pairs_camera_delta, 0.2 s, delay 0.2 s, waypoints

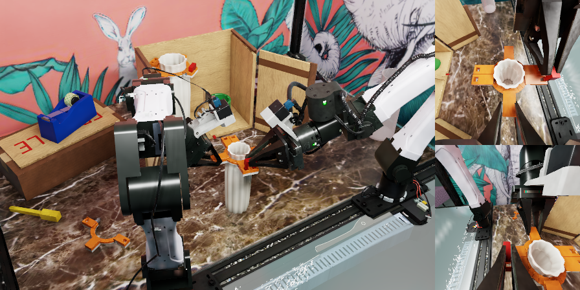R 76 32 939, -91 40 -13, -35 -57 74, 10. L -8 28 977, 65 42 64, 36 57 -74, 20. Camera 797, 0 -78 -62

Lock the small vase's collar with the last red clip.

R: position x=-2 y=+5 z=+7 rotation rx=+0.0 ry=+1.2 rz=+0.2 grip=-10 | L: position x=+0 y=+0 z=+1 rotation rx=-0.7 ry=+0.3 rz=+0.1 grip=-12
